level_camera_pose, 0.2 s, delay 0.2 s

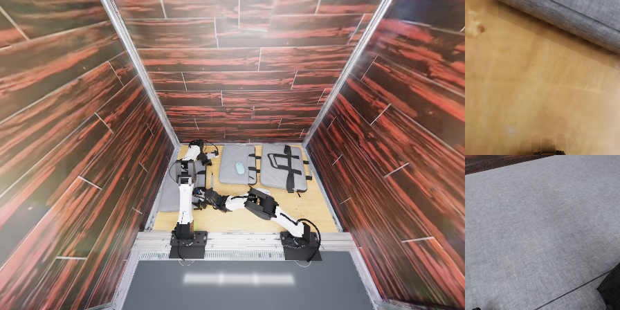R -250 869 346, -86 40 31, 34 0 94, 81. L -191 891 634, 37 92 8, 33 -5 -94, 8. Camera 907, -1 78 63, 100 1 0
R438717336414540531534500594081 L452723409537592508533495406008

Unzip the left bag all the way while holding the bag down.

R441724335415544531534500594082 L445730418525594523569500428000
